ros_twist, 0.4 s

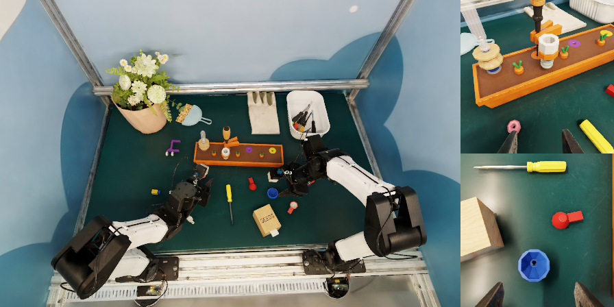R 252 -154 90, 0 58 -82, 100 3 3, 65. L 285 115 94, 81 -42 -42, -48 -88 -4, 38. Camera -88 44 935, 49 -2 -87, -3 -100 1

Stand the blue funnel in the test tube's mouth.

right_twist: {linear: {x: -0.001, y: -0.001, z: -0.001}, angular: {x: 0.00, y: 0.00, z: 0.00}}
right_gripper: {position: 0.065}
left_twist: {linear: {x: 0.000, y: 0.000, z: 0.000}, angular: {x: 0.00, y: 0.00, z: 0.00}}
left_gripper: {position: 0.037}
